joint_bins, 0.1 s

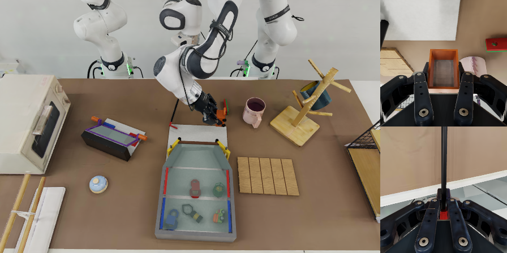R joints 36 -11 40 -149 -6 140 93, 122 -7 40, 14 -7 -99, -20 -98 4, 9. L joints -75 24 27 -102 22 98 42, 458 125 92, 7 66 -75, -100 8 -2, 43. Camera 1060 -9 886, -58 1 -82, 1 100 1

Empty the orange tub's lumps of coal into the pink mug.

128 128 128 128 128 128 128 0 129 130 127 129 127 129 129 8
